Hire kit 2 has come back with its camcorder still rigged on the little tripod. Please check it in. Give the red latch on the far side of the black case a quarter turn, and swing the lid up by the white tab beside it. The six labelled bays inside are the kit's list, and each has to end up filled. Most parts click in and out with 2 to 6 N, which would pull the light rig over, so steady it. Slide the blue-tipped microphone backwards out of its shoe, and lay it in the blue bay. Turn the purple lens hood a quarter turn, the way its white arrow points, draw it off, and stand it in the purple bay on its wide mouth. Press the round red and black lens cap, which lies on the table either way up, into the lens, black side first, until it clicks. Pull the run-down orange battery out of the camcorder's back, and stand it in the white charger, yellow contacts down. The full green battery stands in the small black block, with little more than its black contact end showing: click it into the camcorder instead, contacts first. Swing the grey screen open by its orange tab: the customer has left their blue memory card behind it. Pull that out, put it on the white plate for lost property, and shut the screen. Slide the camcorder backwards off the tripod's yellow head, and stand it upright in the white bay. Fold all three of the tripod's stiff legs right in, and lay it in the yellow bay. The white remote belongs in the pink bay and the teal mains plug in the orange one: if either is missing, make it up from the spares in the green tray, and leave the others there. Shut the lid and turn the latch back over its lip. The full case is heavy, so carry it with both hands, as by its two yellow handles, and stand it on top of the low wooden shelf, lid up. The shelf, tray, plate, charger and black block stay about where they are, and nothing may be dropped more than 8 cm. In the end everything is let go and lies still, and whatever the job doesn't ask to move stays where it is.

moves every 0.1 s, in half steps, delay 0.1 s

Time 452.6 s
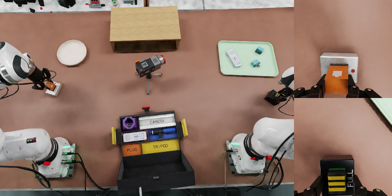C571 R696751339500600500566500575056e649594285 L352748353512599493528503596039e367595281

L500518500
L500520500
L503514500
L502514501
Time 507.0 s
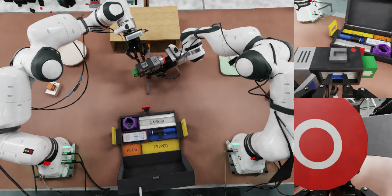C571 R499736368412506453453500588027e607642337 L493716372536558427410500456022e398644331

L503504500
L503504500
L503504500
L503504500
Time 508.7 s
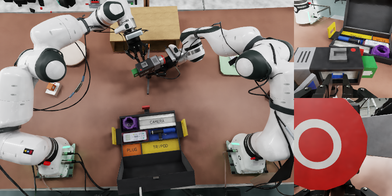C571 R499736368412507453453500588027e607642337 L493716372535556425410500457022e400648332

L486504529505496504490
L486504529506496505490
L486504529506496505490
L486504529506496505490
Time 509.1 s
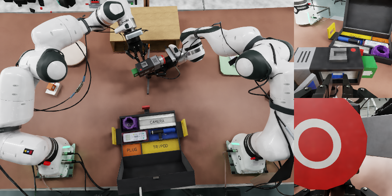C571 R499736369412506453453500588027e607642337 L493716373535555425409500458022e400649333

L486504527506496505490
L488502521505496504490
L492502511
L496504502
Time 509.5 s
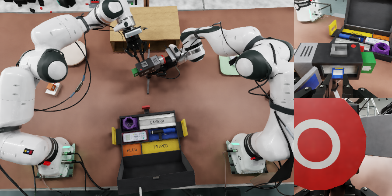C571 R499736369412507453453500588027e607642337 L492716376536558427410500456022e400650333

L498504499
hold
hold
hold
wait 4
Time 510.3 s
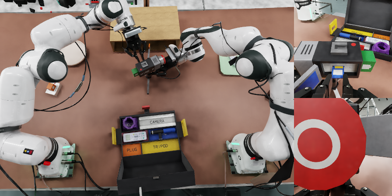C571 R499736369412507453453500588027e607642337 L492717377536558427410499455022e400650333

hold
hold
L500496497
L500496497
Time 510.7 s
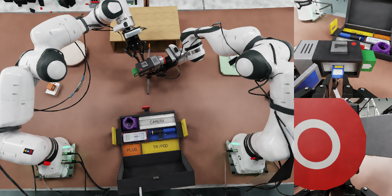C571 R499736369412507453453500588027e607642337 L491717377536558427411499455022e399650333

L500496497
L494492508
L490490517
L471486533501496508490
L456478544499488514490
L445478542497480525490
L438480532497474532490
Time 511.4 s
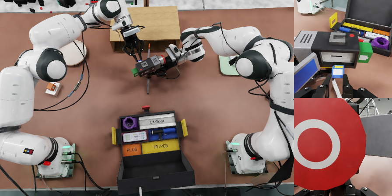C571 R499736369412507453453500588027e607642337 L487719381535562430412496452022e398649333

L433482521496470539490
L433484511498466540490
L432486505500464542490
L430488501500464542490
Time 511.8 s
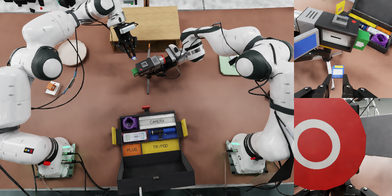C571 R499736369412506453453500588027e607642337 L476721388533570437425479437022e395643332

L430488499500462542490
L431488500499460539490
L434490499500458537490
L436490500500458537490
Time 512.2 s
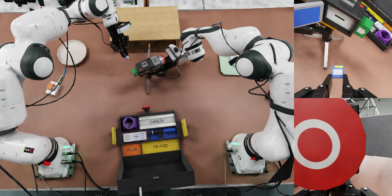C571 R499736369412506453453500588027e607642337 L465724391529578445445467424022e391633328

L436490500502456536490
L437490502501456533490
L439490503502454531490
L439490503502454531490
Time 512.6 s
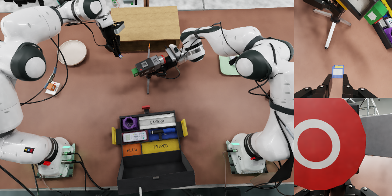C571 R499736369412506453453500588027e607642337 L454726393525584453469461413022e389625323

L442490502505452531490
L443490504505452531490
L446490503506452529490
L448490504505452528490
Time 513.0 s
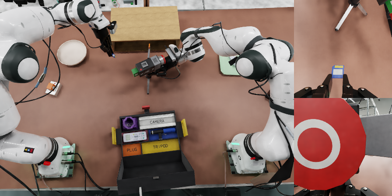C571 R499736369412506453453500588027e607642337 L444729396522589461493461408022e387620319

L449490505506450526490
L450490508507448525490
L450490508508448523490
L450490508509448521490
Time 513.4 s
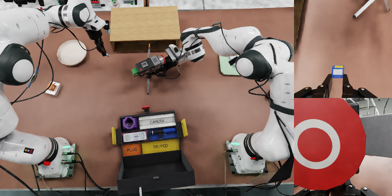C571 R499736369412506453453500588027e607642337 L434731398518594470520466408022e386615315

L450490508510448520490
L450490508510446520490
L450490508512446518490
L451490509510446517490
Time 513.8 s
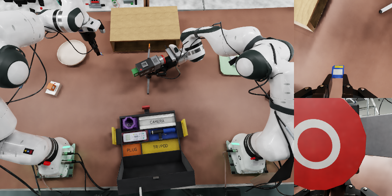C571 R499736369412506453453500588027e608642337 L423733401514597480546476415022e385611311

L451492509511444515490
L452492512512444514490
L451492514513444512490
L451492514515444511490
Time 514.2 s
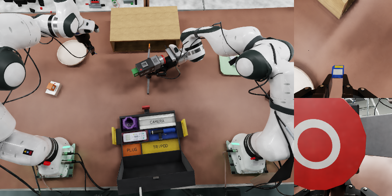C571 R499736369412506453453500588027e608642337 L413736404509599490568487428022e385609308

L451490514516444509490
L451490514514442508490
L451490514515442506490
L449490515516442504490
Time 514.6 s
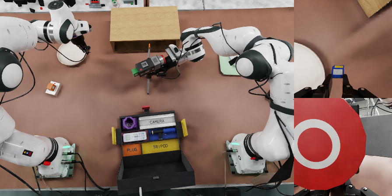C571 R499736369412506453453500588027e608642337 L403738406504600501585497448022e384607306

L450492518518444503490
L448492517518444503490
L447492519519442501490
L449492520518442498490
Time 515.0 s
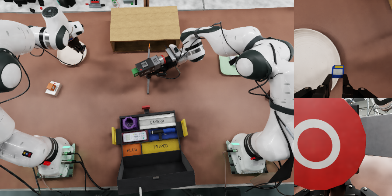C571 R499736369412506453453500588027e608642337 L392740409500599512596503472022e383606305

L448492521520442497490
L449492523520444497490
L467490518514458498490
L472490519512462497490
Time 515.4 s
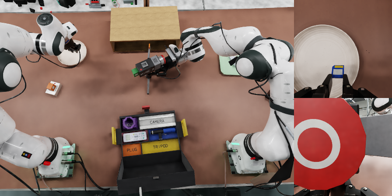C571 R499736369412506453453500588027e608642337 L383742411496598521600505497022e383606305

L478490521512466497490
L476492522512466497490
L479494522511470495490
L484494523508474496490
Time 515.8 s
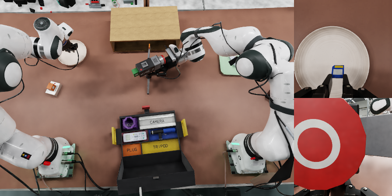C571 R499736369412506453453500588027e608642337 L378742412494596527599503512022e383606304

L485496524507476497490
L487496525507478497490
L489498526507478497490
L489500526507478497490
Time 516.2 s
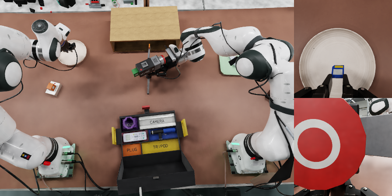C571 R499736369412506453453500588027e608642337 L374742412492595530598502520022e383606304

L491500526505480496490
L497498525504484498490
L502496524501488498490
L505496524501490498490
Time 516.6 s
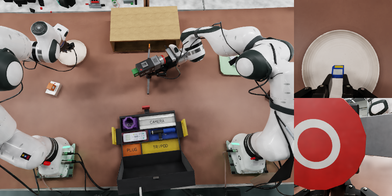C571 R499736369412506453453500588027e608642337 L372743412491594532597500525022e384606305

L505496524501490498490
L505496524501490498490
L505496524501492498490
L505498521
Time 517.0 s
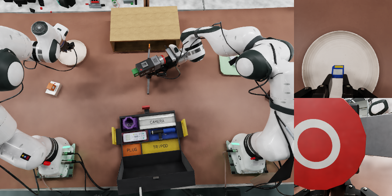C571 R499736369412506453453500588027e608642337 L372742413491594533596500527022e384606305

L502500514
L501502506
hold
hold
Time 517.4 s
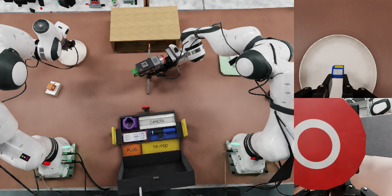C571 R499736369412506453453500588027e608642337 L373742416490594533596500529022e386608306

L499498494
L499498494
L500498497
L501498496
L501498496
L501498496
L501498496
L501498496
L498518499
L496538499
L496554502
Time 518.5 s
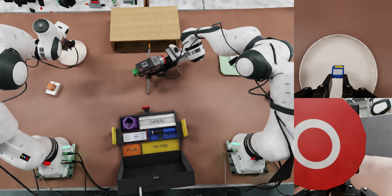C571 R499736369412506453453500588027e608642337 L373743415490594532596500530022e386608307

L495566504
L493564510
L493558513
L495548514
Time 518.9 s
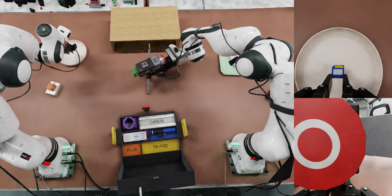C571 R499736369412506453453500588027e608642337 L373750414491595531596500530022e386611310

L497540518
L499528519
L499518519
L499512519
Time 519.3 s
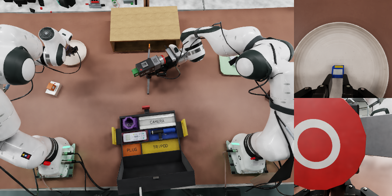C571 R499736369412506453453500588027e608642337 L373755413490595531596500530022e387613313

L497508518
L497506518
L498508516
L498508513503502500518
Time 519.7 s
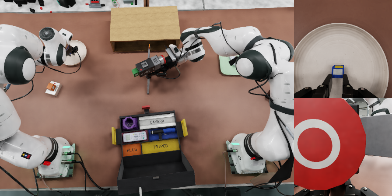C571 R499736369412506453453500588027e608642337 L373755415491594532596500529022e386614314

L497508510502502501518
L498506506500500500518
L500502503500500500510
hold
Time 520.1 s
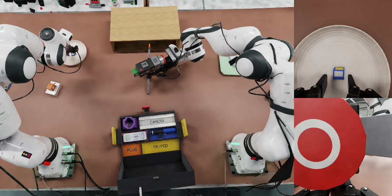C571 R499736369412506453453500588027e608642337 L372757416491594532596500529040e386615315

L501496498
L500496497
L500496497
L501496496
L501496496
L501496496
L501476496
L501456496
L501424496
L500396493
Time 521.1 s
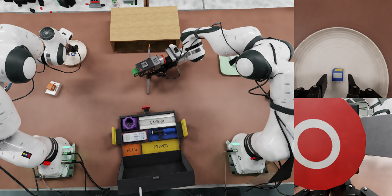C571 R499736369412506453453500588027e608642337 L372755417491594533596499529040e386614314

L502366487
L506348482
L505348476
L504356474
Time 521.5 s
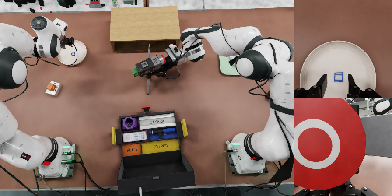C571 R499736369412506453453500588027e608642337 L372738419491594534596499529040e384607306

L503404472
L500448473
L500484476496498502460
L499504477496498505460
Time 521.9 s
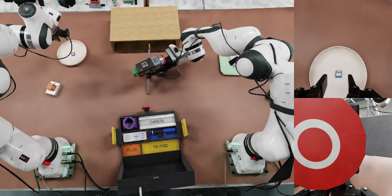C571 R499736369412506453453500588027e608642337 L372722418493594534596497528039e381601296

L500506480496498505462
L499502484496498505478
L499500487498498503493
L499496492
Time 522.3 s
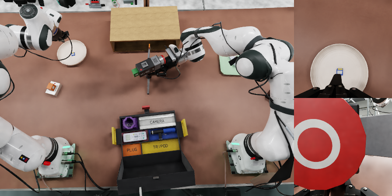C571 R499736369412506453453500588027e608642337 L372723417491594532596499529000e381600296

L499496494
L498494496
L500494497
L500496497
